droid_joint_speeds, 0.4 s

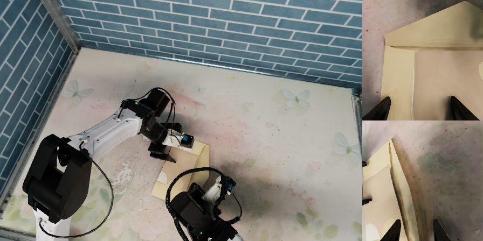R joints 58 101 49 -8 27 86, 267 -24 26, 62 13 -77, -42 -78 -47, 40. L joints -19 128 92 -47 36 79, 385 67 19, -10 -58 -81, -99 17 0, 80. Camera 159 6 763, 41 8 -91, 19 -98 0

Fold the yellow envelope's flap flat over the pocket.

[0.00, -0.03, 0.16, -0.20, 0.00, 0.00, 0.56, 0.00, 0.00, 0.00, 0.00, 0.00, 0.00, 0.14]
